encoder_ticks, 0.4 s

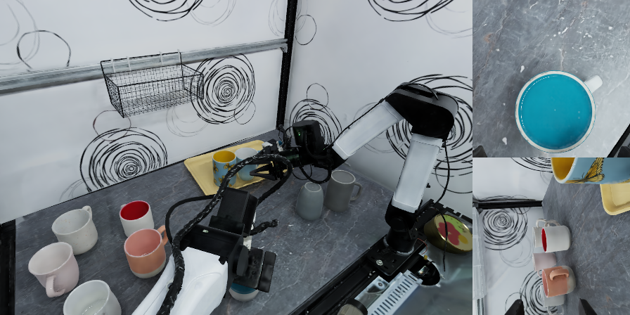R joints 14 93 37 37 -37 77, 378 -101 154, 58 77 -27, -15 -22 -96, 41. L joints -54 49 35 -43 -2 -1, 140 120 130, 35 -43 -83, -79 -61 -2, 94. Camera -140 326 615, 69 -49 -54, -58 -82 0
2212,3111,2465,2471,1629,2927,41,1429,2604,2450,1553,2025,2035,94

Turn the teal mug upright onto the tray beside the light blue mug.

2211,3100,2472,2528,1591,2914,40,1430,2607,2453,1539,2038,2041,94
